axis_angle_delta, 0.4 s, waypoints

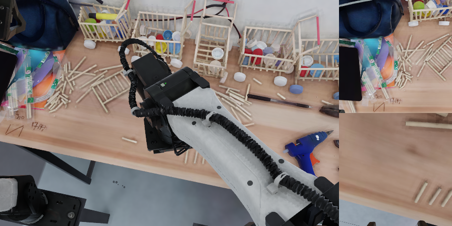R 188 -45 83, 2 2 -100, 35 -94 -1, 35. L 274 279 293, 44 1 -90, 0 -100 -1, 94. Camera 20 -75 683, 36 7 -93, 20 -98 0

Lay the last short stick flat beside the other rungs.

right position: 0.3 7.9 -0.1; rotation: -0.03 0.01 1.00 49.5; gripper: 3.6
left position: 0.0 0.0 0.0
